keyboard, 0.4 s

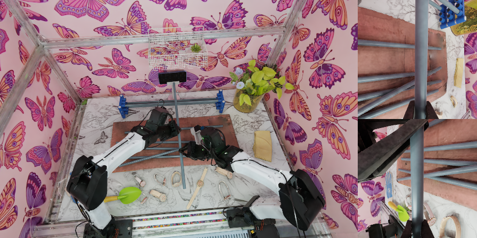R 4 790 367, -78 57 28, 62 78 13, 12. L -14 784 474, 57 68 47, 76 -65 2, 13. Camera 943, -1 83 56, 100 1 0

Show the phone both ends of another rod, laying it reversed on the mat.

R> d3 r1 s1 z18 L> a1 w1 x13
